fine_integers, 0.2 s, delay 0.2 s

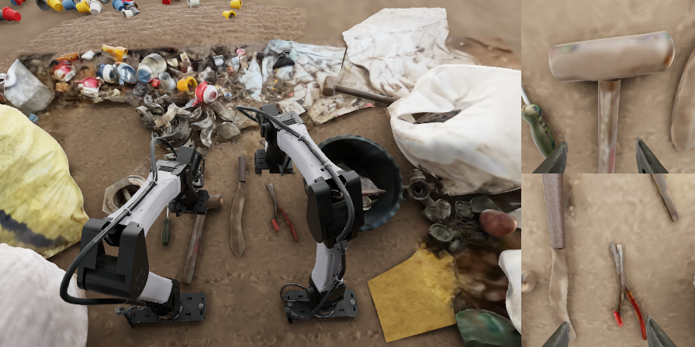R 355 -80 144, 12 7 -99, 5 -100 -6, 63. L 258 154 90, 11 -3 -99, -11 -99 2, 56. Camera -145 -21 901, 55 -3 -83, -3 -100 2
35530,-8019,14381,-30686,-701,-1842,6292,25784,15428,9036,31070,-1752,1757,5636

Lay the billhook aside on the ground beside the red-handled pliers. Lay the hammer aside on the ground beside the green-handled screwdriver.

40185,166,7675,-30377,-323,-79,5026,25683,14612,7073,31245,-1622,1308,5362
